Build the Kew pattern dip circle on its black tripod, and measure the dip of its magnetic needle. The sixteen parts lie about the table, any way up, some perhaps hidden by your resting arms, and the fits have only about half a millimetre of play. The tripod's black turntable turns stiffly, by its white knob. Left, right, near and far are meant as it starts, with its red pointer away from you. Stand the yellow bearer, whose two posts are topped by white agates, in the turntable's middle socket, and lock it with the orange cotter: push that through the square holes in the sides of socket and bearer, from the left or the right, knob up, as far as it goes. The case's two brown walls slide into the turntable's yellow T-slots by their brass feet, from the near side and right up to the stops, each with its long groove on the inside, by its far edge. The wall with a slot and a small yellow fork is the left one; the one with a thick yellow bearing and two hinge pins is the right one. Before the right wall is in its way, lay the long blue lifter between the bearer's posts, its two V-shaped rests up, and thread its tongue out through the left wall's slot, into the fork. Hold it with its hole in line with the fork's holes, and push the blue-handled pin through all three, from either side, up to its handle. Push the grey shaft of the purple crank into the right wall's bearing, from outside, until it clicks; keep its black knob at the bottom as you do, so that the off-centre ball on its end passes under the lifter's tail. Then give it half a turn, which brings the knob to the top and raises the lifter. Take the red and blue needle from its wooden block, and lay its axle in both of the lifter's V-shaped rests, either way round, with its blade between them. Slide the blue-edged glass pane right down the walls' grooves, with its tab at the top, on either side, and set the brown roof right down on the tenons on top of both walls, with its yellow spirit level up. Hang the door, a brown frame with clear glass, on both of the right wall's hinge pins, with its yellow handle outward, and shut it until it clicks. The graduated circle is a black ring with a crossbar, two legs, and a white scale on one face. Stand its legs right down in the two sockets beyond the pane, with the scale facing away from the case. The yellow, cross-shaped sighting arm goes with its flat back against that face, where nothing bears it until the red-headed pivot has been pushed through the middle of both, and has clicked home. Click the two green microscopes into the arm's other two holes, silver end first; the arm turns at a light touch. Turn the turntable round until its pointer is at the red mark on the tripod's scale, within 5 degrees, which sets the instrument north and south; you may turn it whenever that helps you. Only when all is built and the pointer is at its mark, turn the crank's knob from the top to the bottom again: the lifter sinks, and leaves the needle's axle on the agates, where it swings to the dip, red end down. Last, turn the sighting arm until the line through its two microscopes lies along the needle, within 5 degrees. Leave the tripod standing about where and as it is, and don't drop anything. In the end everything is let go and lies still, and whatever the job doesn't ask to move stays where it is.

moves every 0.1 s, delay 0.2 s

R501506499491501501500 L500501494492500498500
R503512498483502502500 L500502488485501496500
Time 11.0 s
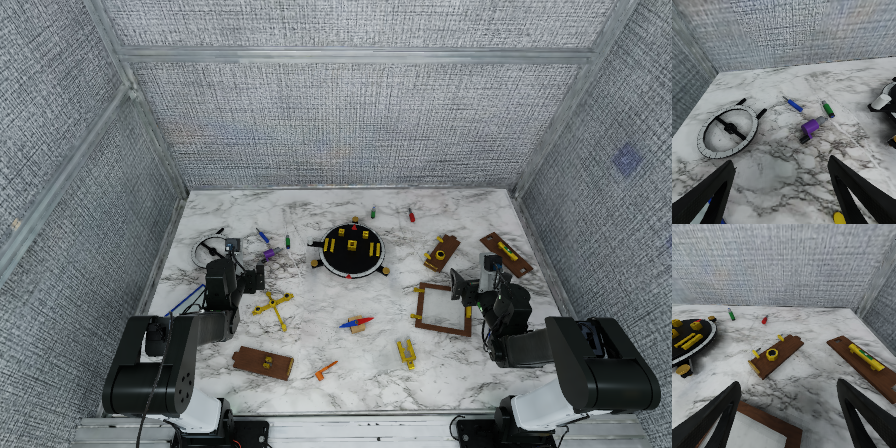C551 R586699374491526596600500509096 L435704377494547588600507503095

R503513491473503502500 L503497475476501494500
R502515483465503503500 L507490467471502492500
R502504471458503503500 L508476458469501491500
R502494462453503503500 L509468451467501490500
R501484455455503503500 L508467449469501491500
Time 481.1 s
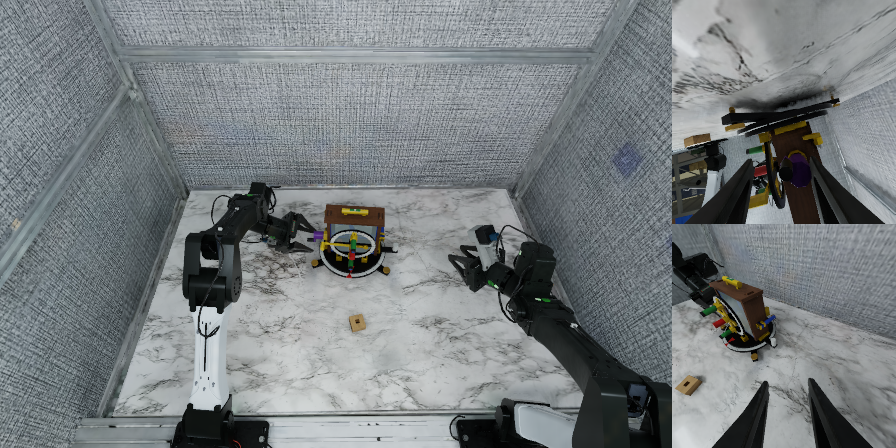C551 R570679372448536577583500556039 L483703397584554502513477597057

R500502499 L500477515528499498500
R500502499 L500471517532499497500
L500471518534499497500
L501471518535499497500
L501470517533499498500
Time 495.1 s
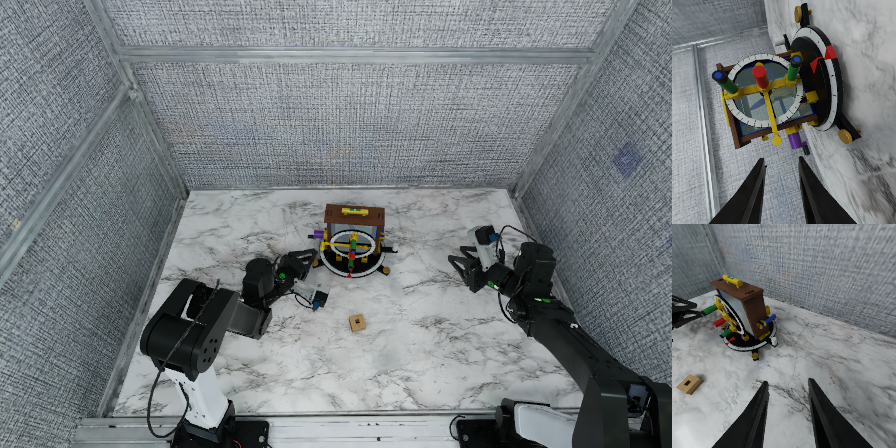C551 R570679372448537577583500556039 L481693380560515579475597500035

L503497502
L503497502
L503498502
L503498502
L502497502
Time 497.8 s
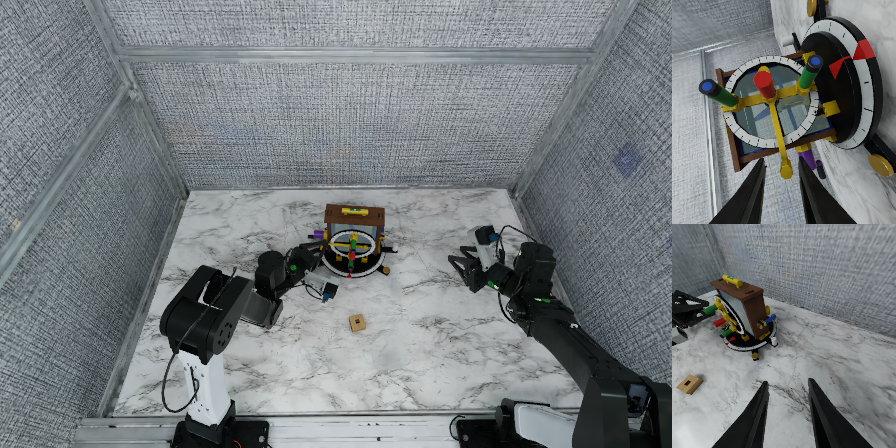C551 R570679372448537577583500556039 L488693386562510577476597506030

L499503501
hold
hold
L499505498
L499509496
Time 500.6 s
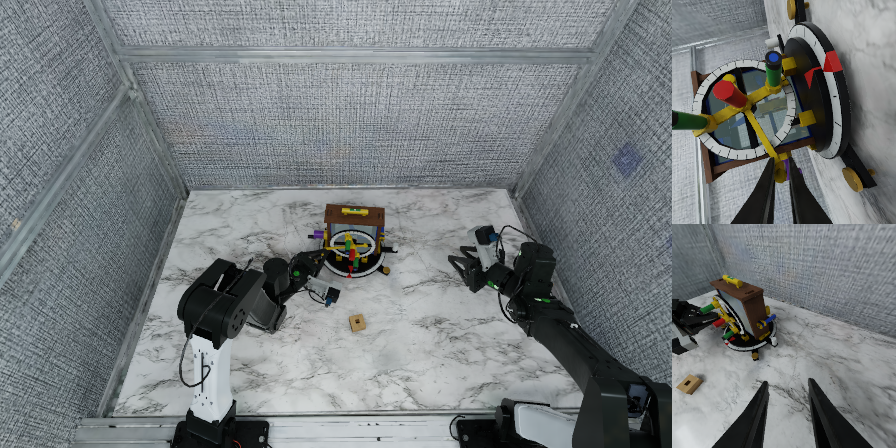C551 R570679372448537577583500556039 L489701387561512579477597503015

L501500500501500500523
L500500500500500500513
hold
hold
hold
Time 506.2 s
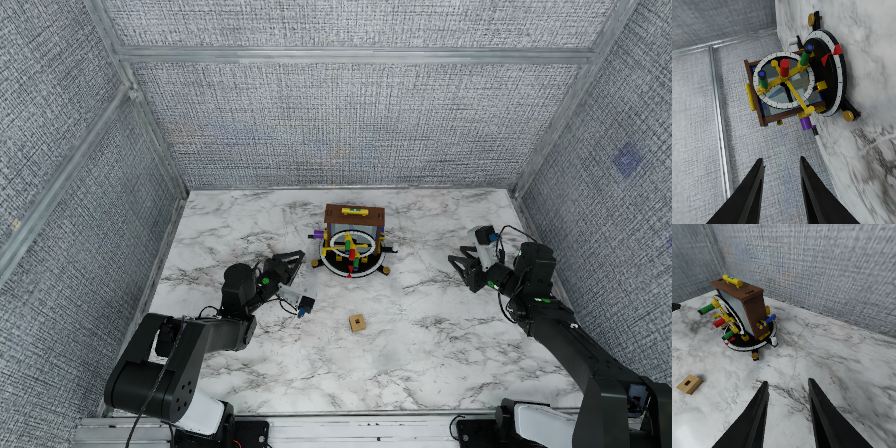C551 R570679372448537577583500556039 L475685372560512579477597502037

L533488511509486497500
L540492507508485497500
L543493503508487497500
L540492503508487496500
L530489504508487495462
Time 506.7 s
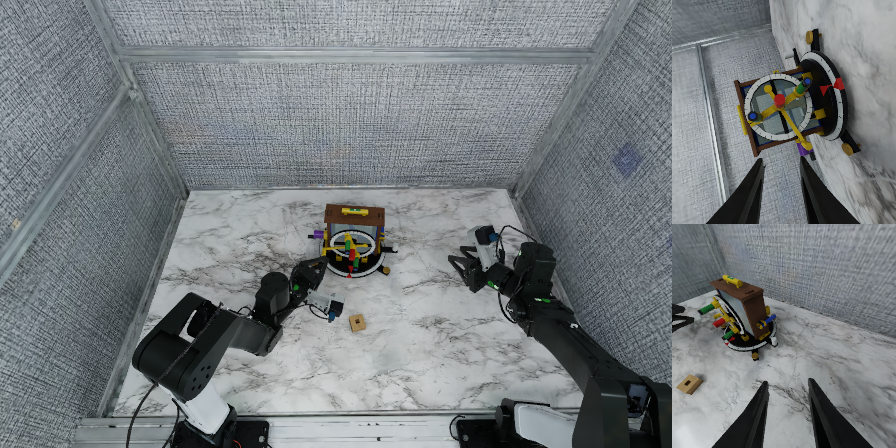C551 R570679372448537577583500556039 L491691371555514582475597500037

L525488503507488495463
L521487502507490495484
L519488502506491495500
L518490505506495496500
L518491506505499497500
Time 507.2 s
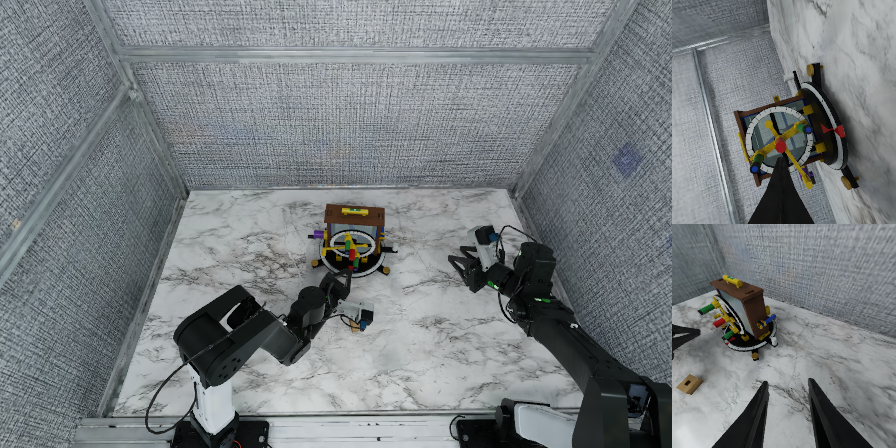C551 R570679372448537577583500556039 L505695368549513586474597501000

L505491511504498498500
L494491513503496499500
L493490511504496499500
L496490509504497499500
L500490506504498499500
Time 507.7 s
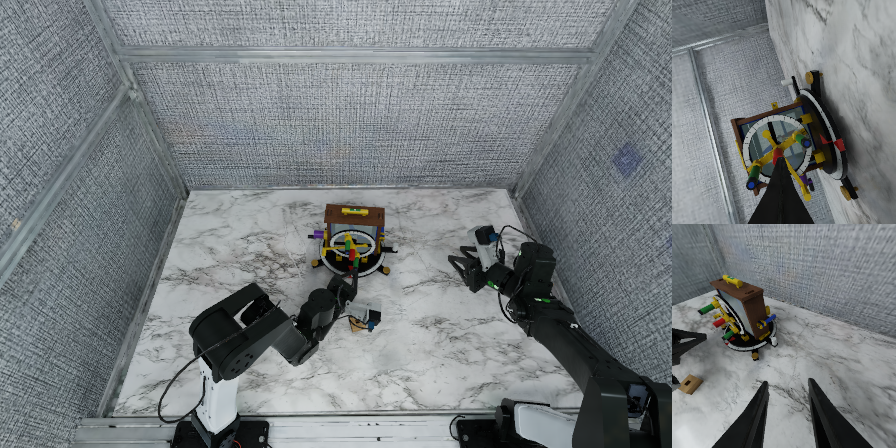C551 R570679372448537577583500556039 L508696369547513587473596500000

L501490504504498499500
L501490504504498499500
L501490504504499499500
L502490504503499499500
L502491503503499499500
L502493502
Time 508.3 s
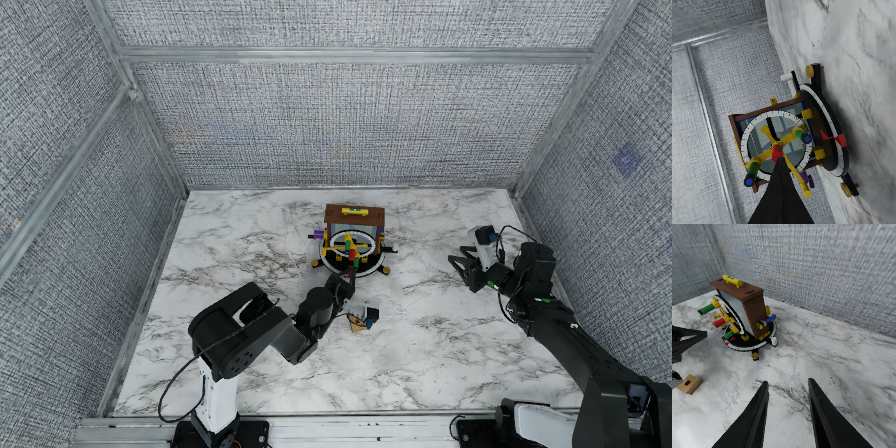C551 R570679372448537577583500556039 L507696370546512588473596501000

L501496501
hold
hold
hold
hold
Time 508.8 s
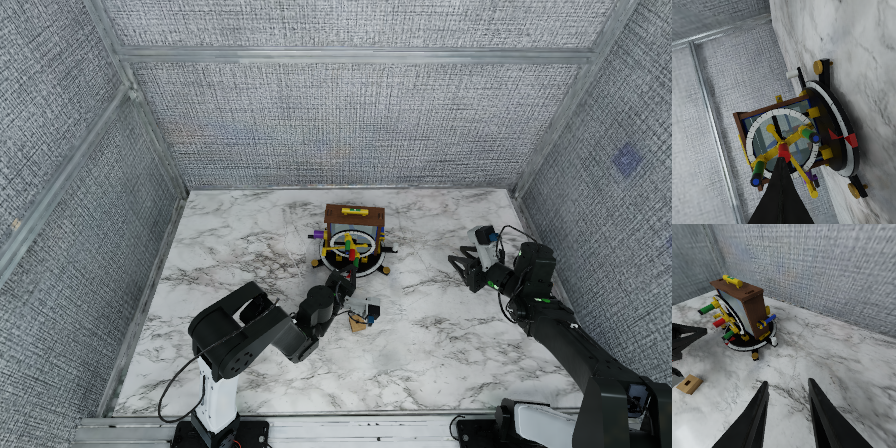C551 R570679372448537577583500556039 L507694371545509589474597503000

L500501504
L500503508
L501503510
L499505510
L498505506
L499506503
L500506501
L500505501
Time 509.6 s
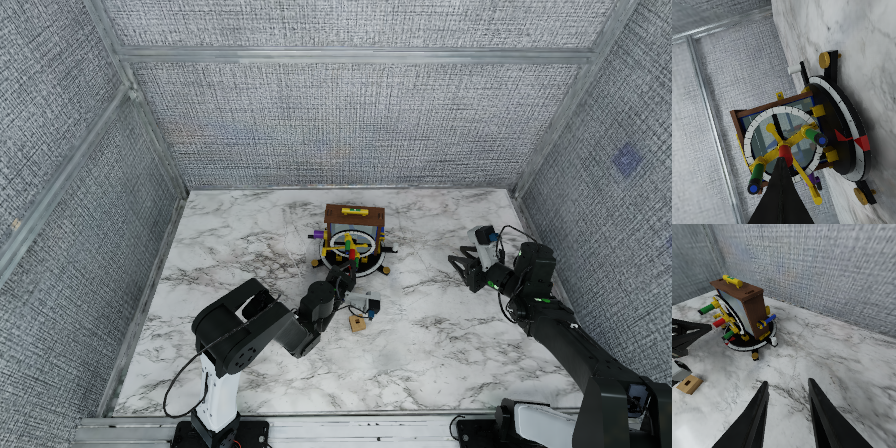C551 R570679372448537577583500556039 L507694375544508590475597503000

L501503502
L501503502
L501503502
L500504502
L500504502
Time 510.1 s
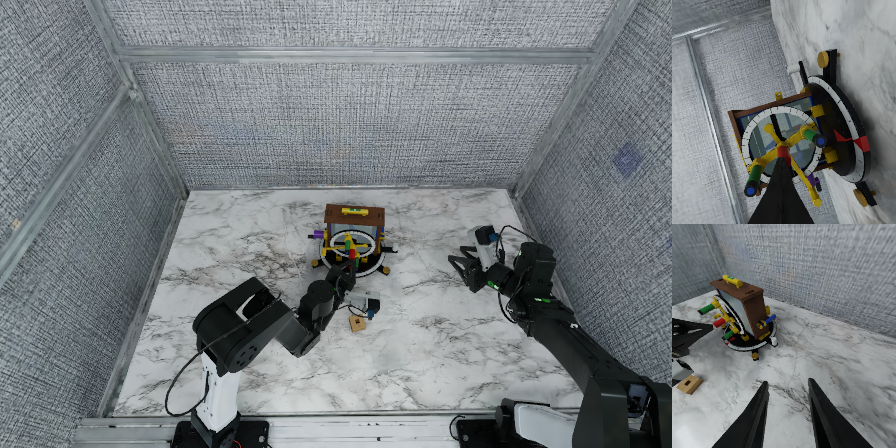C551 R570679372448537577583500556039 L507694375544509589475597503000

L500504502
L501504502
L501504502
L501504502
L500504502
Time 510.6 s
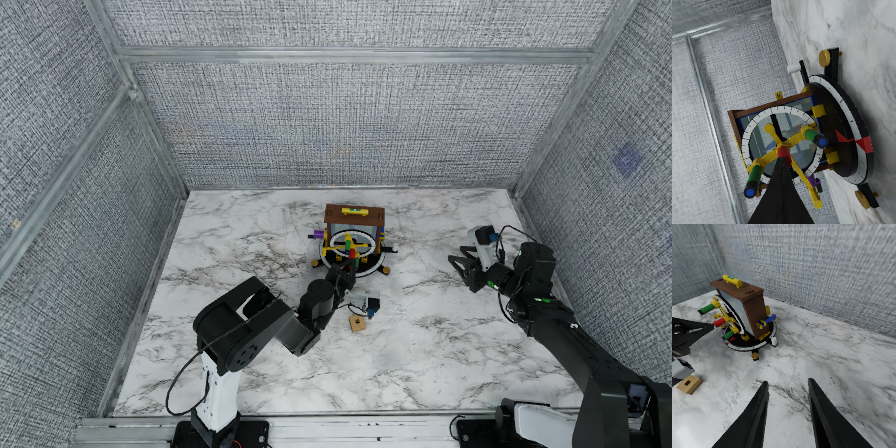C551 R570679372448537577583500556039 L507694376544508589475597503000

L500505502
L500506502
L499504503
L498503504499500501500
L496502505500499500500
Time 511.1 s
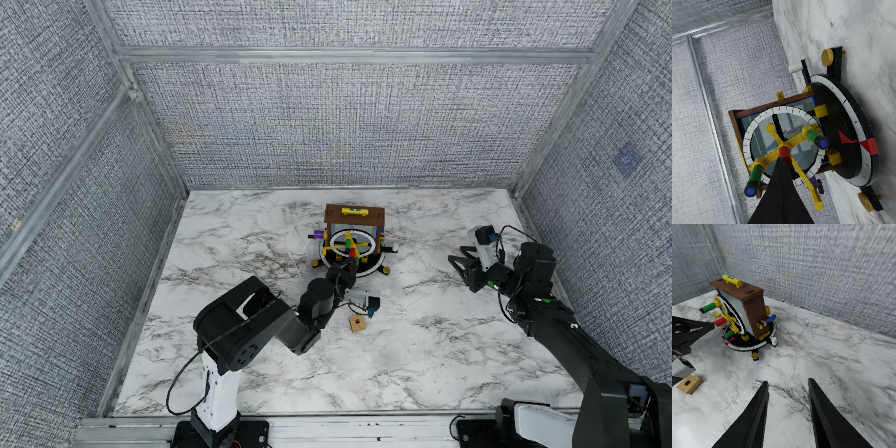C551 R570679372448537577583500556039 L507694376544508589475597504000

L495502506
L495502506
L495502506
L497503504
L498504502499500501500
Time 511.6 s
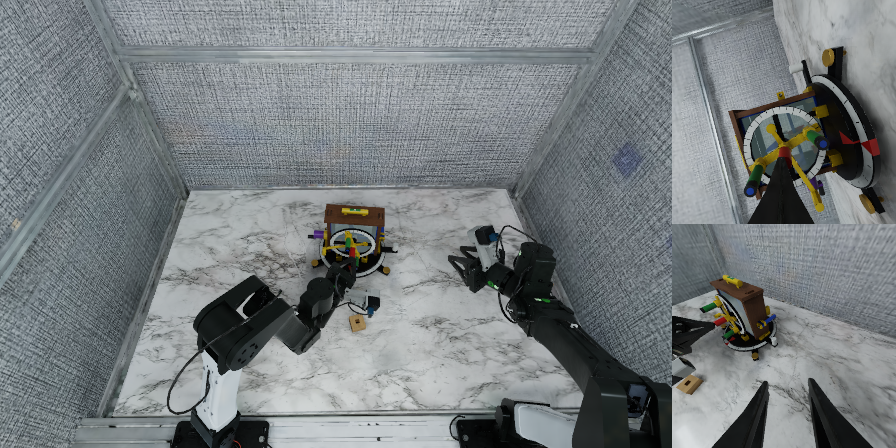C551 R570679372448537577583500556039 L507694377545508589475597504000

L499505501
L500506500498501501500
L500502492499501501500
L499498485500500500500
L498498479500500499500
L496497475499500498500
L494494470499501499500
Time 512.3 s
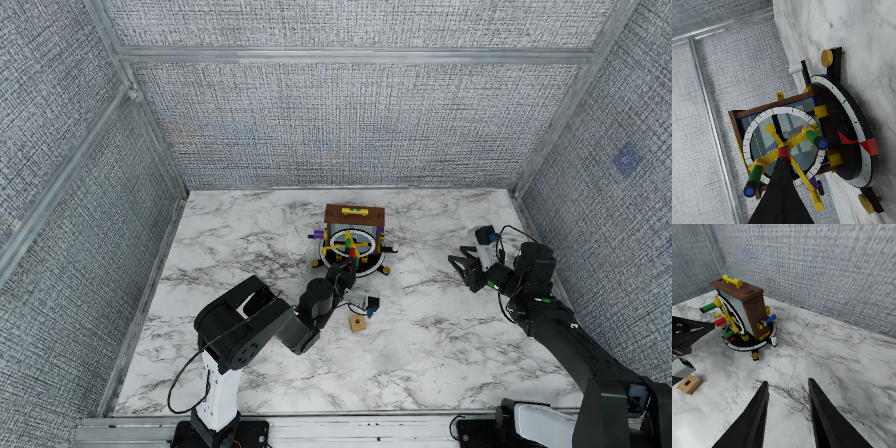C551 R570679372448537577583500556039 L507694376545508589475597504000

L491492469498500500500
L487489469
L486488471
L485492475
L486495478497500500500
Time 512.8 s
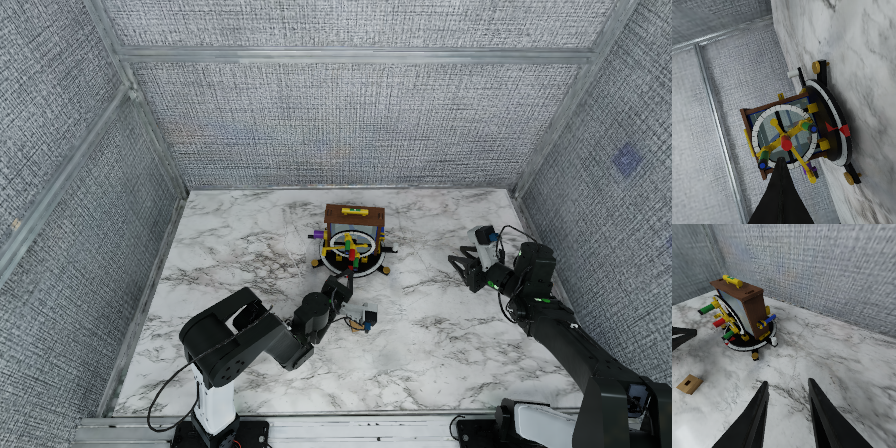C551 R570679372448537577583500556039 L504692366545508589474597504000

L491497485497500501500
L495498490497501501500
L497501493497501501500
L498504493497501501500
L498506493497501501500
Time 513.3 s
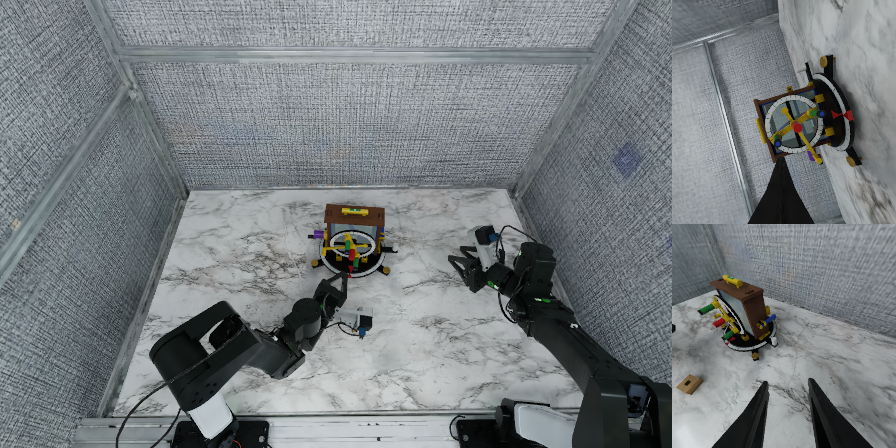C551 R570679372448537577583500556039 L501687361545507589475597505000

L498505493
L498505494
L498505494
L498504494
L499504495
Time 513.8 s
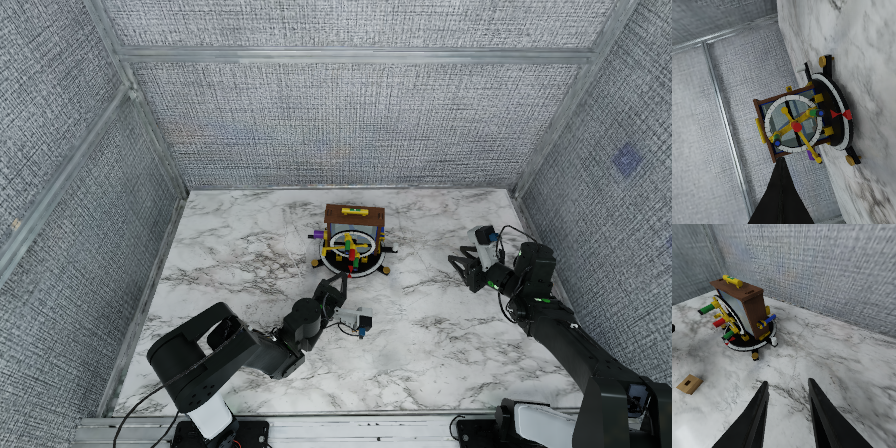C551 R570679372448537577583500556039 L501687361545508589475597505000

L500502497
hold
hold
hold
hold
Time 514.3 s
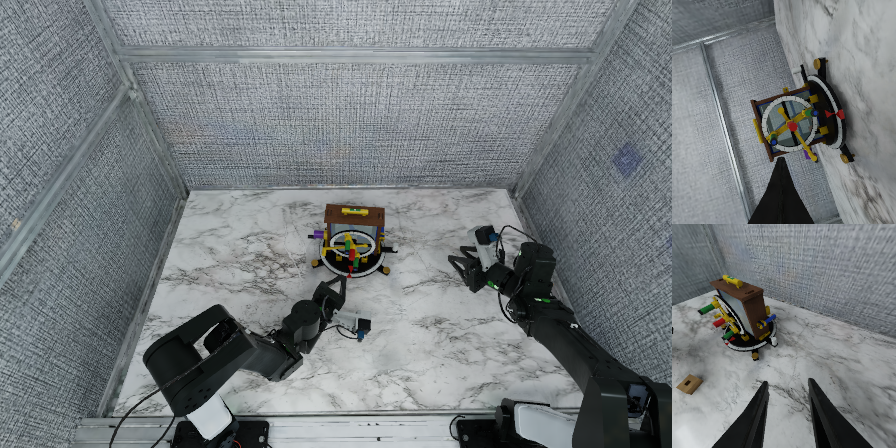C551 R570679372448537577583500556039 L500688360545510589474597503000

L491499498500501501514
L482498495500503502513
L475495491501505502522
L472492490501506502512
L477493489501507502519
L481495488500508503513
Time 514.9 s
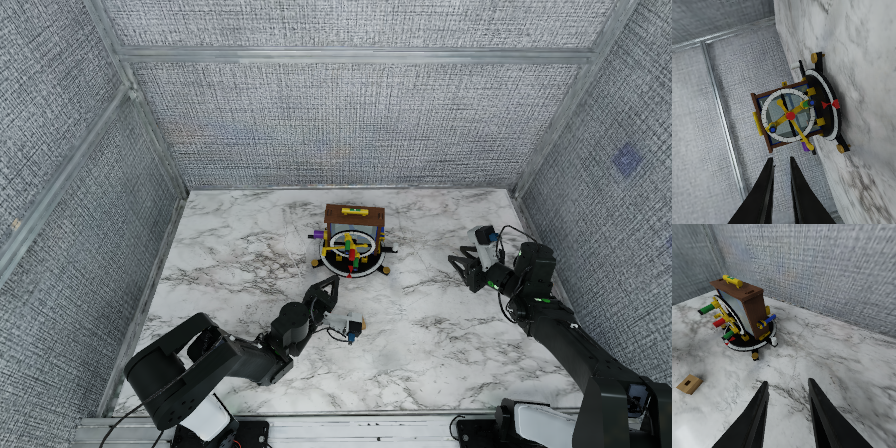C551 R570679372448537577583500556039 L494687358546509588475597503021

L486499489499508503520
L488503490499508504514
L493503492499507503507
L496503494499505503500
L500502496499504502500
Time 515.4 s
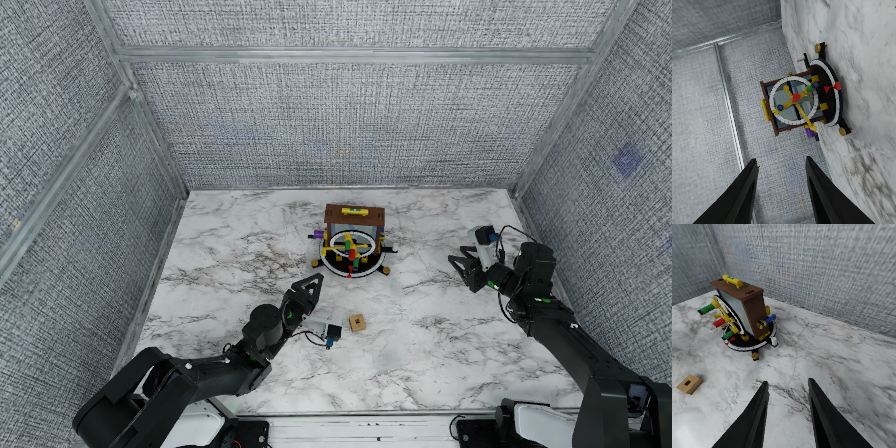C551 R570679372448537577583500556039 L485682354551507586477597506050

L501503499499503502500
L500505500499502503500
L500505501
L500504501
L500502501
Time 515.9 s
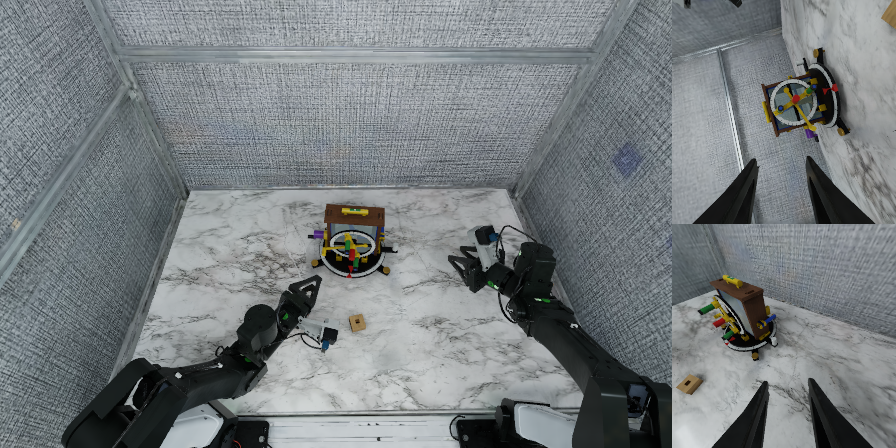C551 R570679372448537577583500556039 L485682353554508584476597506050

hold
hold
hold
hold
hold
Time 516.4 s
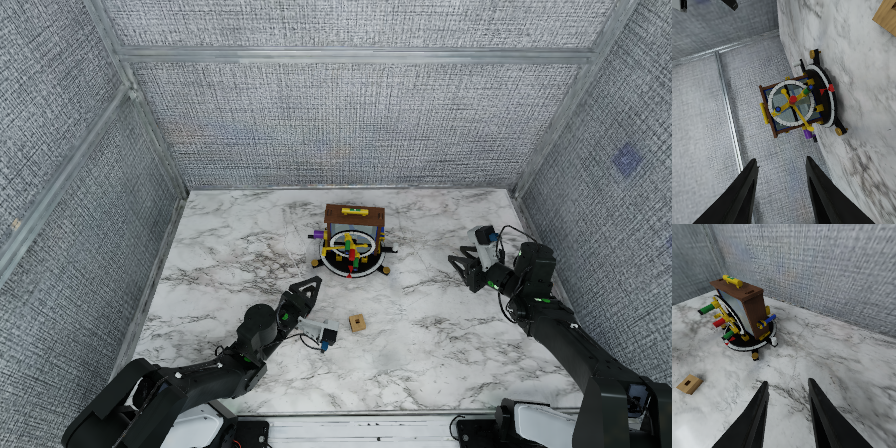C551 R570679372448537577583500556039 L485683353554509583475597506050

hold
hold
hold
hold
hold
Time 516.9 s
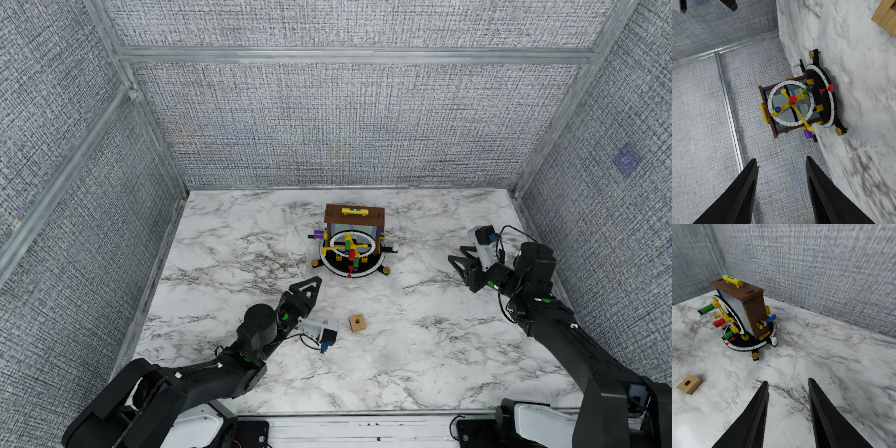C551 R570679372448537577583500556039 L485683353554509583474596506050

hold
hold
hold
hold
hold
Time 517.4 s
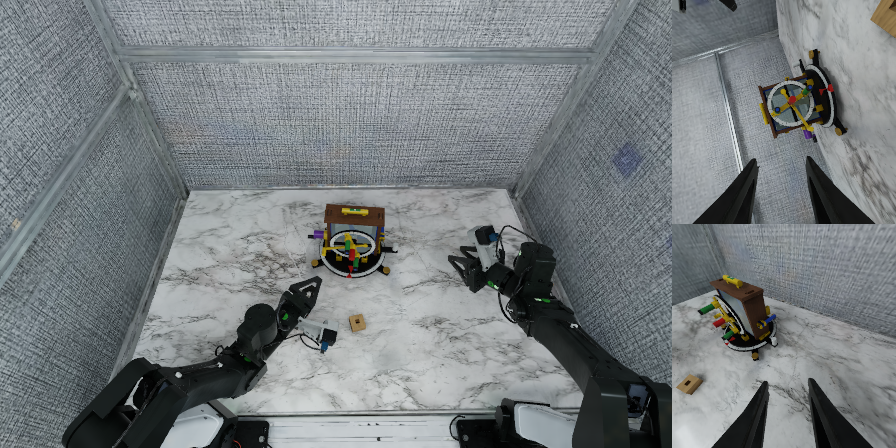C551 R570679372448537577583500556039 L485683353554510583474596506050

done
